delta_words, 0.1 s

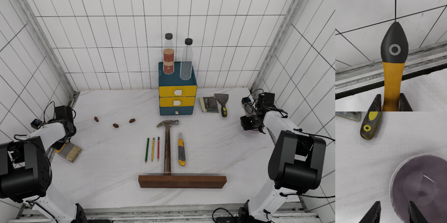R 388 716 523, 4 87 49, 97 -14 17, 36. L -526 720 426, -71 69 14, 23 4 97, 21. Camera 805, 0 77 64, 100 0 0

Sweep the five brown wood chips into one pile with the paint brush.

R right 0 open 1 L left 8 up 11 away 18 tipaway 3 cw 2 close 21
